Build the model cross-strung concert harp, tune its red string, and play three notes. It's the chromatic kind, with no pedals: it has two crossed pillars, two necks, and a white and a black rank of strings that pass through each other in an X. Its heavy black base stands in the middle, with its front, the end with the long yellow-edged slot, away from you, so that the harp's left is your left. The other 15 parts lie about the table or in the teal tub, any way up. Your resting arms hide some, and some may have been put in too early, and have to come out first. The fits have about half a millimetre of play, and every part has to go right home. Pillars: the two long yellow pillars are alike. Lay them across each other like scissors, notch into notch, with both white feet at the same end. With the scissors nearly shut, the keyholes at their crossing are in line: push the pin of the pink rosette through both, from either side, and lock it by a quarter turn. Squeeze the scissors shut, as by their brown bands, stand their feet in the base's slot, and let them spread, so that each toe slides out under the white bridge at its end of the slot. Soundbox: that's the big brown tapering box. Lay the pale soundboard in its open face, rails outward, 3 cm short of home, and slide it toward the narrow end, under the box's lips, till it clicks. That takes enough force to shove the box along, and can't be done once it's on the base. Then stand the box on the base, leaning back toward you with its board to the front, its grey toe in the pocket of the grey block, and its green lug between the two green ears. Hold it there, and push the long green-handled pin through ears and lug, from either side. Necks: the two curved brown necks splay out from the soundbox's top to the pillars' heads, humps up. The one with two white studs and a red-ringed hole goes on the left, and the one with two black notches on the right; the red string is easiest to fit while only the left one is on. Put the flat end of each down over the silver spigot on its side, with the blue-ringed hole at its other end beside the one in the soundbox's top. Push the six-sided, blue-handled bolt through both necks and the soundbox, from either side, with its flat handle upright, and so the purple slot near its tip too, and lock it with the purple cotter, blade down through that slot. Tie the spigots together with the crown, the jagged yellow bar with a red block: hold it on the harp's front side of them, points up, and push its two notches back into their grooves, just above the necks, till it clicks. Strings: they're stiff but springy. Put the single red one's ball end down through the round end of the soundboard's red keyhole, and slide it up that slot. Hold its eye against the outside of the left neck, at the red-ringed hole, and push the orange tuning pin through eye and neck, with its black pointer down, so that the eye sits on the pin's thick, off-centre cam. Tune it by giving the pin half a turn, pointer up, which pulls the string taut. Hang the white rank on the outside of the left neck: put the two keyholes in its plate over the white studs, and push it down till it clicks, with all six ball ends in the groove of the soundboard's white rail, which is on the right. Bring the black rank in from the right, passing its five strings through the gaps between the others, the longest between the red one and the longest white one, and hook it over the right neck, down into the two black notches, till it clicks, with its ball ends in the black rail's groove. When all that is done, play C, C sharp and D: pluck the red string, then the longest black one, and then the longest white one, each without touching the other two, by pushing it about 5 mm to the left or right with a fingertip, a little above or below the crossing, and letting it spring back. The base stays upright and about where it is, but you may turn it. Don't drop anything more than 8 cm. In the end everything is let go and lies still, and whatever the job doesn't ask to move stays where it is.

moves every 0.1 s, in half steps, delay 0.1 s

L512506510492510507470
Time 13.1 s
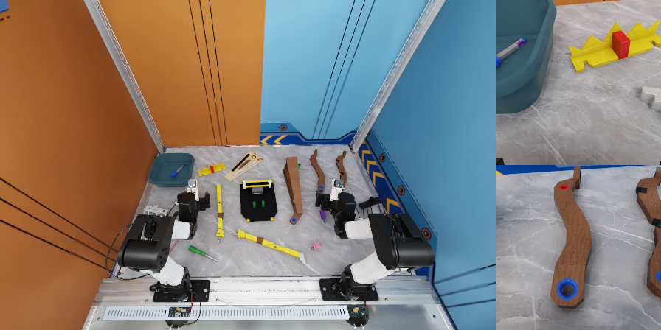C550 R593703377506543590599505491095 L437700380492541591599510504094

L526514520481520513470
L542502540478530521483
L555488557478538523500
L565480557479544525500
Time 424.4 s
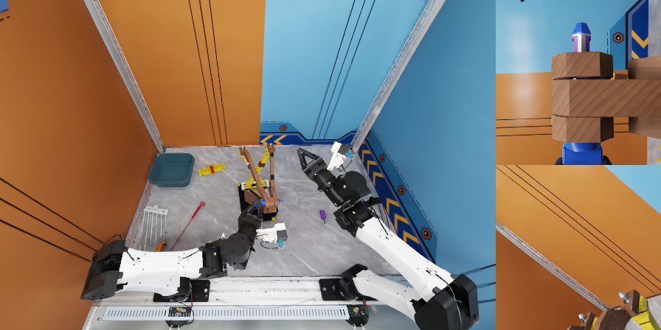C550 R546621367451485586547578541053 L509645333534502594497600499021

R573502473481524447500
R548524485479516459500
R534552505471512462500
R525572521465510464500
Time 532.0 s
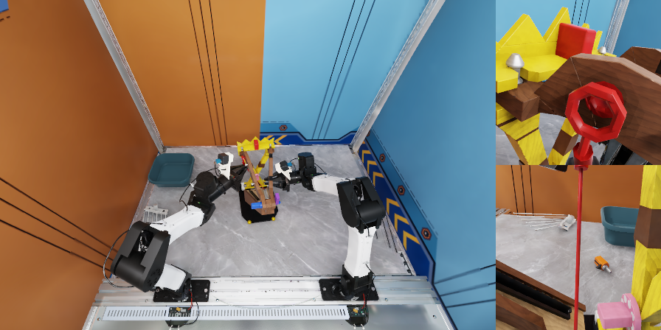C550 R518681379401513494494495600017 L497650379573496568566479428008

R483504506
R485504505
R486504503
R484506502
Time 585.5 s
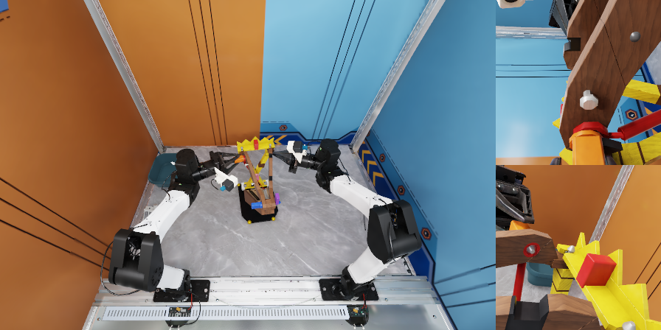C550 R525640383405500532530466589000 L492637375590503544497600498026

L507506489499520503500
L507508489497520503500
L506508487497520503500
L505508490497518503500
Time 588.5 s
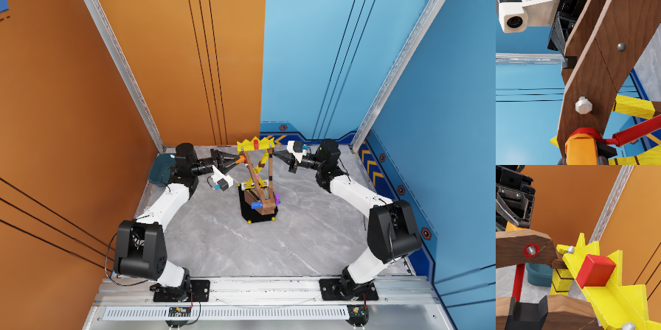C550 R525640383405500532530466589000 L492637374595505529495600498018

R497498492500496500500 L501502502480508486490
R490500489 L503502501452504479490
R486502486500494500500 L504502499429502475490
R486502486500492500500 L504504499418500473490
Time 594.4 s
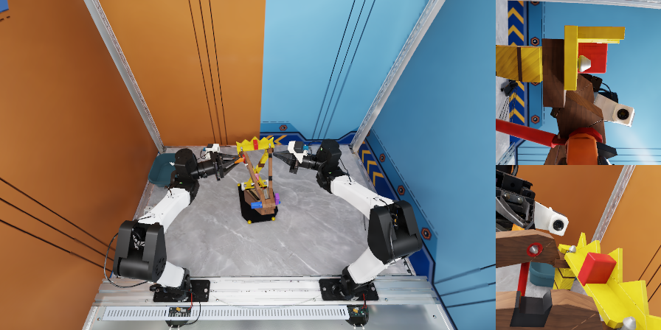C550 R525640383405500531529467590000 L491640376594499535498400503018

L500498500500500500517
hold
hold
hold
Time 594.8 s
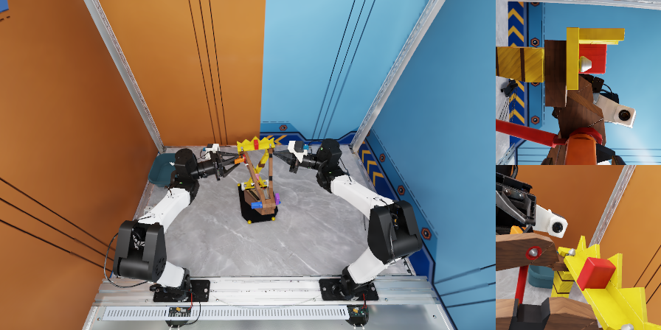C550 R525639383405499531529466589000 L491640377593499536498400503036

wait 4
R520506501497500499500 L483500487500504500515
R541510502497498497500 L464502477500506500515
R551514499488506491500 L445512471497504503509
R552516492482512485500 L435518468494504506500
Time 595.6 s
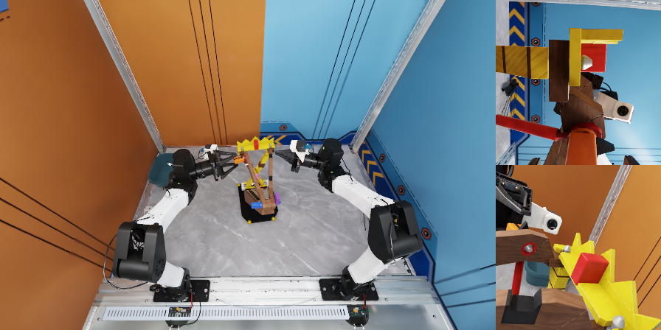C550 R528640384406500533531467589000 L488641376593499536498400503051

R527504464477514478500 L447522472491502512500
R510482441480516475500 L460530478487502516500
R498464430481522471500 L468534482483502519500
R491466429478526468500 L470528488484502521500
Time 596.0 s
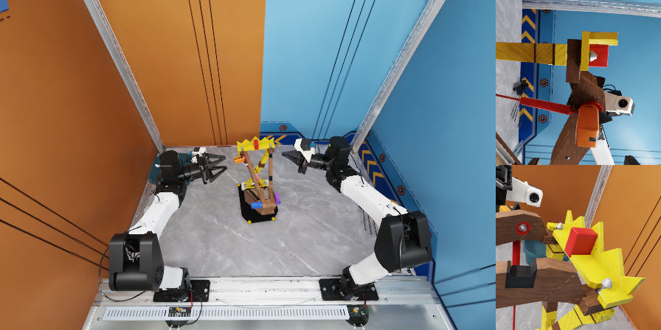C550 R533639382409511540536472589000 L478643374592505539502400506051

R487478424472530465500 L468520488487502522500
R493494422469534460500 L469522484487502524500
R500508417466536459500 L468528482484502525500
R505510415467538457500 L464536483480500526500
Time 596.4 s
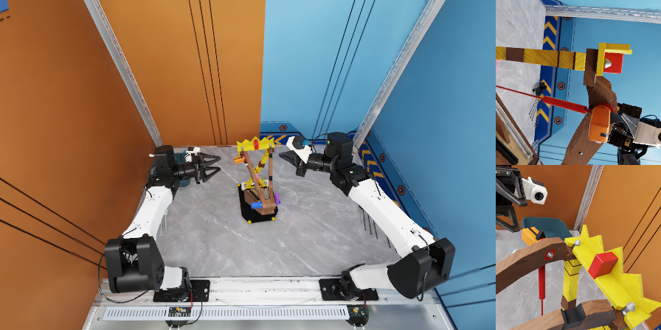C550 R528630370417526549542474587000 L472643374590516540513401510051

R503510416470538458500 L454546489475496530500
R500508417469538460500 L445558495471492536500
R498510424472536465500 L437564491468492539500
R497514433476532468500 L435564485467492544500
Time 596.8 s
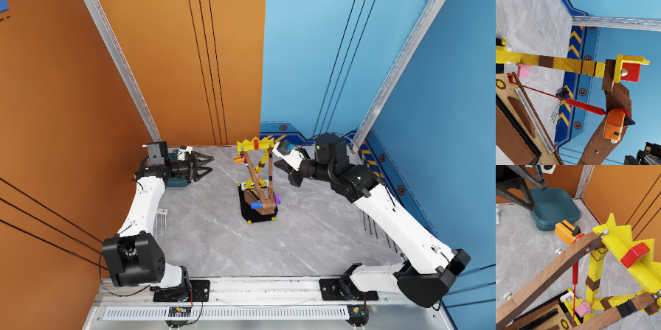C550 R522625356429545555548474584000 L465645374584532543527405517051

R494522449480526473500 L434564482465494545500
R489524459483518476500 L431562480465492545500
R500522477488514483500 L431562480465492545500
R511516490492510490500 L429562479465490545500
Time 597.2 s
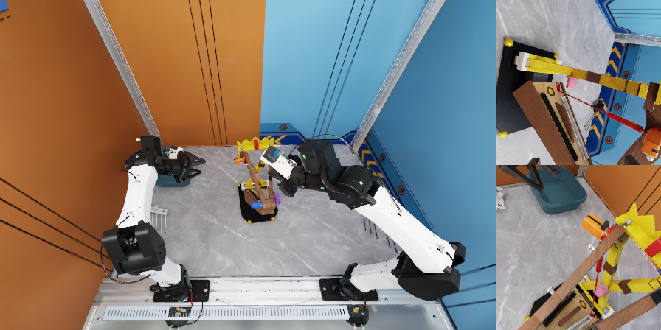C550 R517624346439556556551475582000 L454650375572554544546416528051

R516514496495508493500 L429560481465490545500
R512510498497504497500 L428560484465490545500
R509506497 L426560484465488545500
R507506495 L426560484463488545500
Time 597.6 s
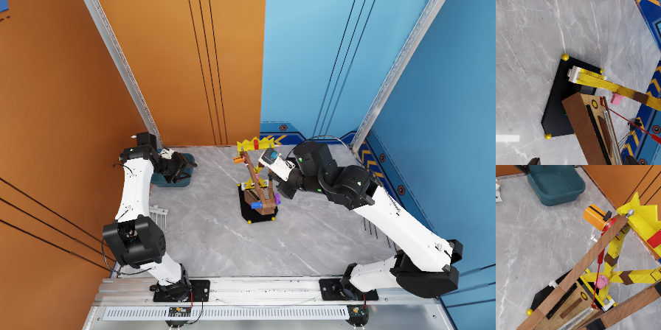C550 R518625345442558557553474581000 L444655375557571542559429539051

R507506495 L427560482465488545500
R505504496 L427558480465488545500
R505502496 L428560477465486545500
R505502496 L429558479466486546500
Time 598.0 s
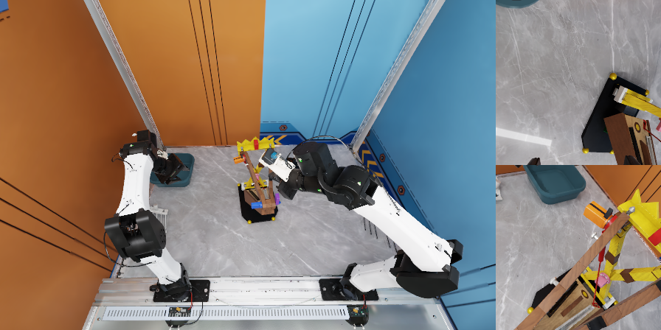C550 R518626345442559556553475581000 L433662375534587535571452552051

R503502497 L430558479466486546500
L430558479466484546500
L433556480466484546500
L436556481466484546500
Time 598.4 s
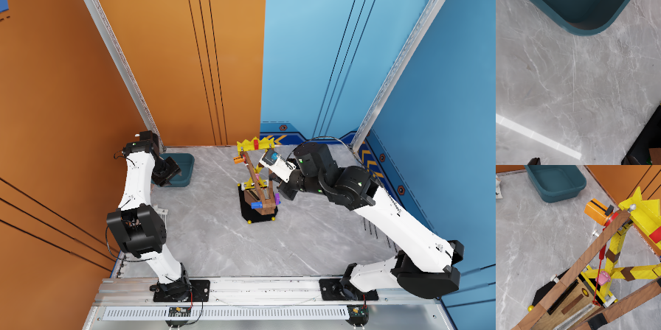C550 R519626345443559556553475581000 L422668374511596527575475561051

L435558479465482545500
L435560479465482545500
L435564479466482546500
L437566478466482546500
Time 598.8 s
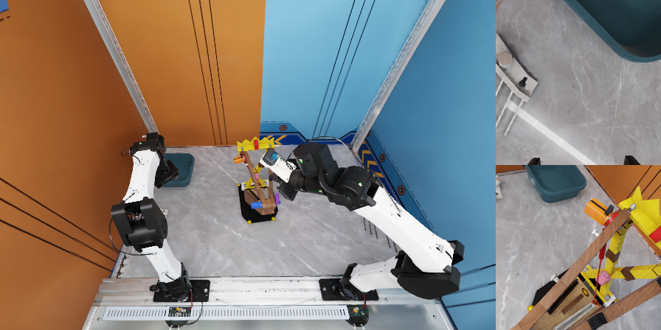C550 R519626345443559556553475581000 L413674373489598516573497568051

L454554478470486534500
L458550477472486534500
L461544476475488530500
L464546473473490531500
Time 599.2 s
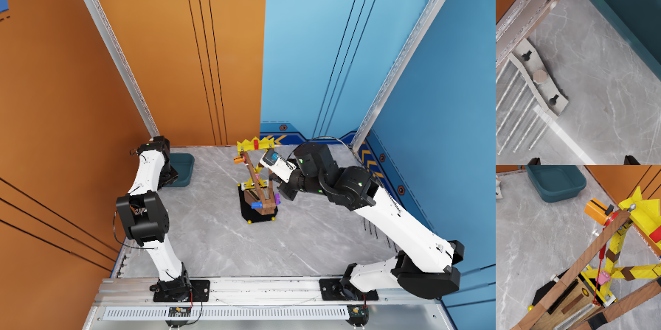C550 R519626345443559556553475581000 L407680373472596506568515572051

L474538475477492523500
L477536477478492521500
L480532475477494519500
L482534473477494519500
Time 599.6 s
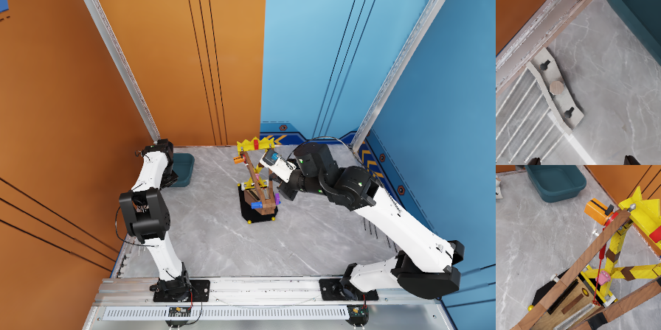C550 R519626345443559556553475581000 L403684372462593501563525574051

L483536472475496518500
L486532473478496515500
L489530474478496515500
L490532474478496515500
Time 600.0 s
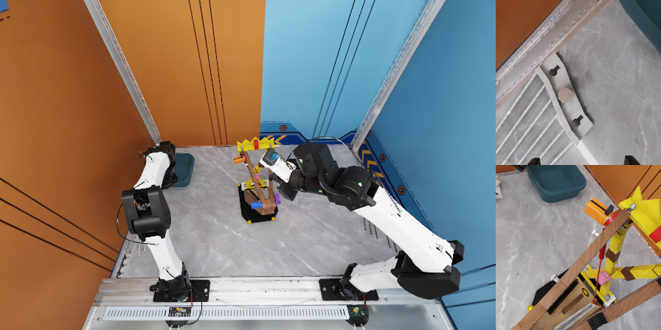C550 R519626345443559556553475581000 L401686372457590497560531574051

L492532473477498513500
L494528472478498510500
L494522472479498508500
L495518474481498507500
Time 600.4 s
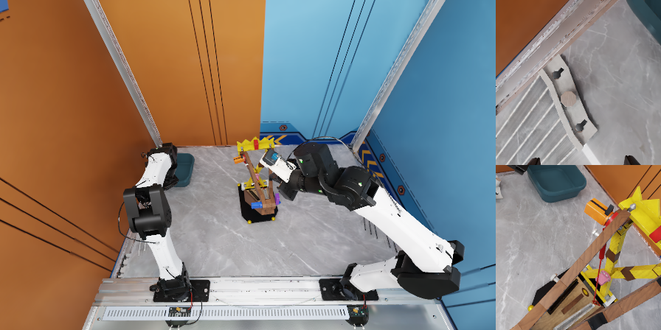C550 R519626345443559556553475581000 L401688372454589495559535573051

L497518474481498507500
L497520475481498505500
L498518477482500504500
L499512479486500503500
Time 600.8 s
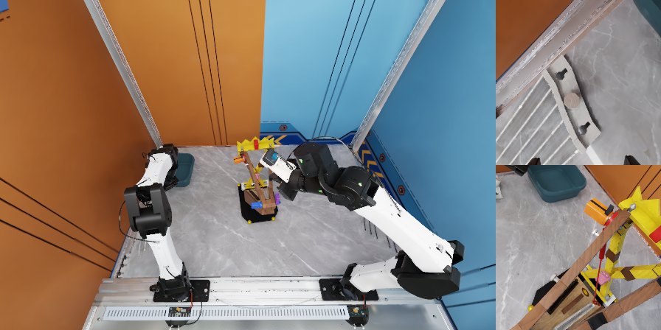C550 R519626345443559556553475581000 L400689371452587492557538573051

L501502485492500501500
L501496491
L501496497
hold
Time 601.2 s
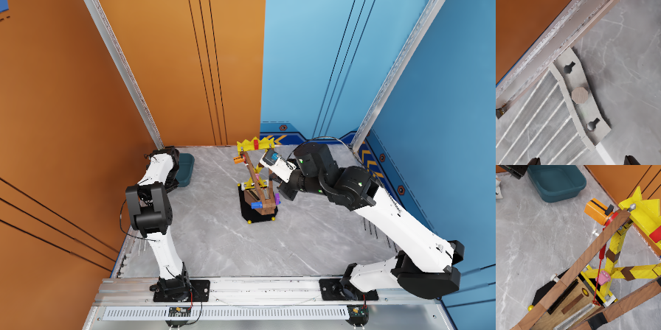C550 R519626345443559556553475581000 L400690368451586487557542571051

hold
L501498504
L501498504
L499498504
L499498504
L499498504
L499498504
L499498504
L488516509504502501500
L477534513507502502500
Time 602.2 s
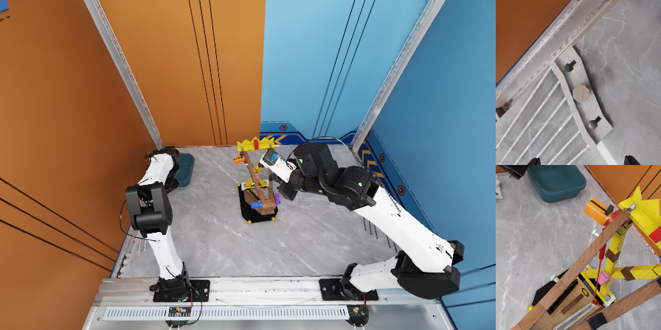C550 R519626345443559556553475581000 L400690368451586487557543570051

L469552507506502500500
L463564498
L461560493500502500500
L468554495498502501500
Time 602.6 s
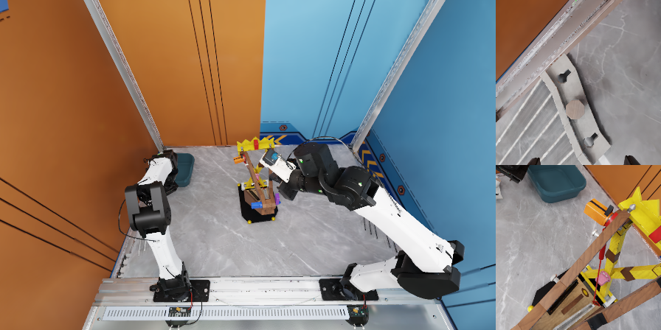C550 R519626345443559556553475581000 L397697368451586489557541571051

L476544498
L480540499
L479536495
L478534493
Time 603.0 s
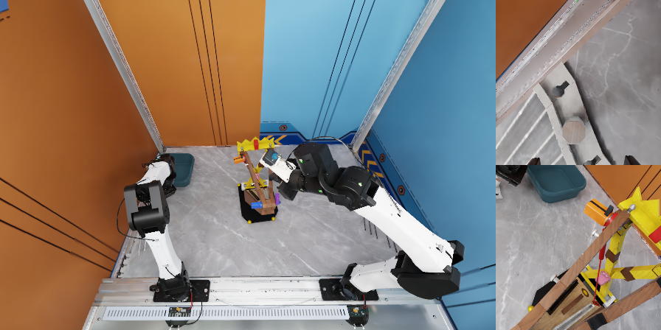C550 R519626345442559556553475581000 L394702368451587489557541571051

L480534492
L482534492
L485530493
L486528490
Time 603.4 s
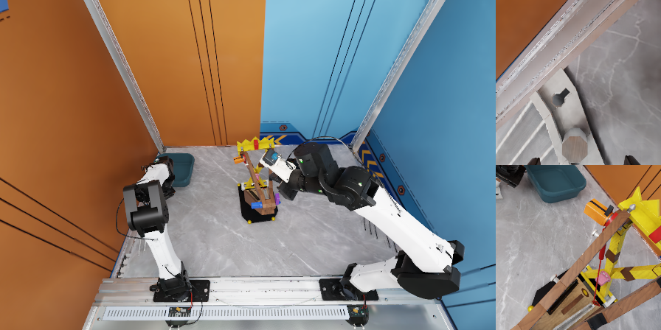C550 R519626345442559556553475581000 L392705368451587489557541571051

L485528488
L484528487
L488524490
L490518491
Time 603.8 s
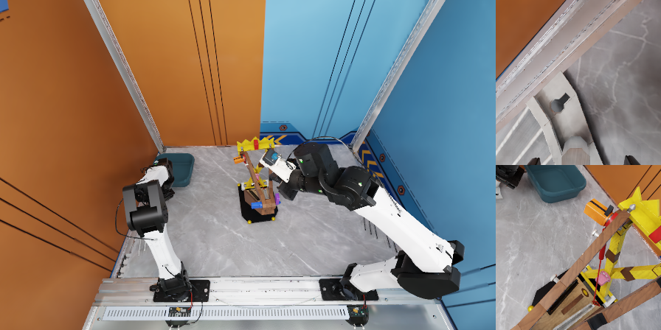C550 R519626345442559556553475581000 L391707367451587489557541571051

L493516492
L495516491
L494516489
L494514489
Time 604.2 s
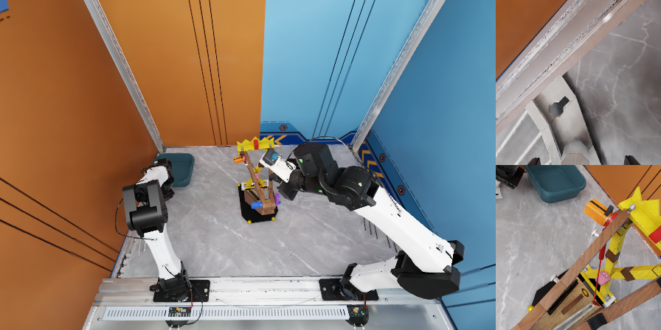C550 R519626345442559556553475581000 L390708367451586490557541571051

L495512491
L496508495
hold
hold
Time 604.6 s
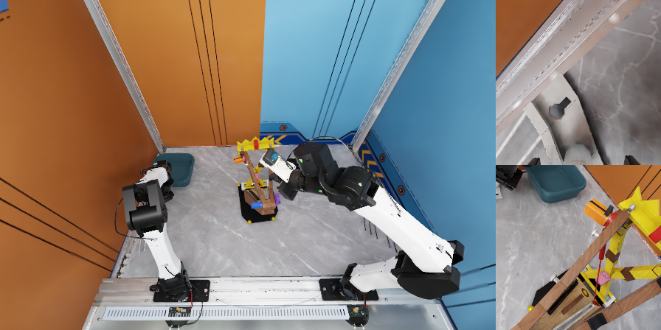C550 R519626345442559556553475581000 L390709366451587489558542570051

hold
hold
L500498500498498501460
L500498500497498499460
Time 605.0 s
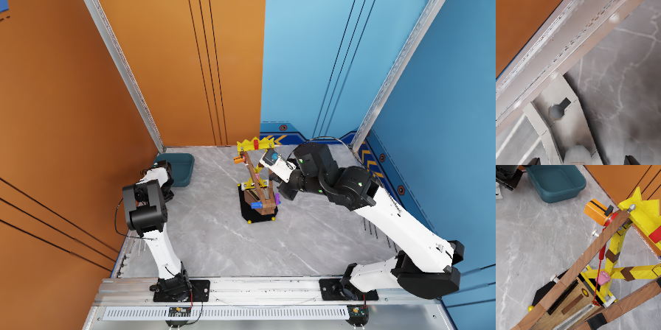C550 R519626345442559556553475581000 L389710366451586489558542570043

L500498500499498498466
L501498504501498497484
L501498504501500497484
L501498504501500497484
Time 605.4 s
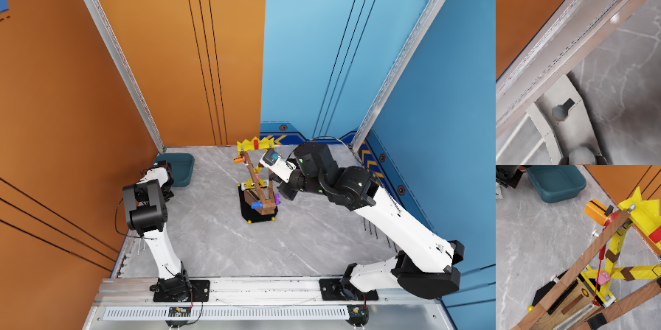C550 R519626345442559556553475581000 L389710366450586488557543570017

hold
hold
hold
hold
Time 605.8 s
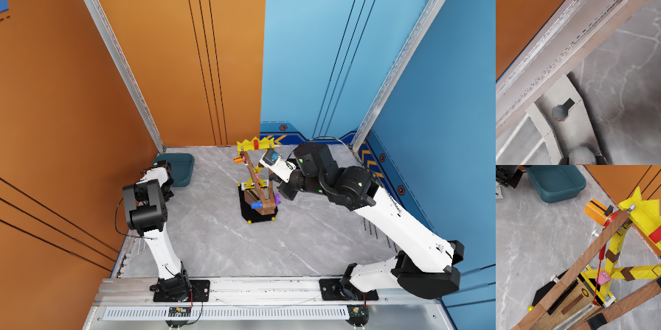C550 R519626345442559556553475581000 L389710366451586488557543570017

hold
hold
L502478495497500499490
L505456490
L509436501506498498490
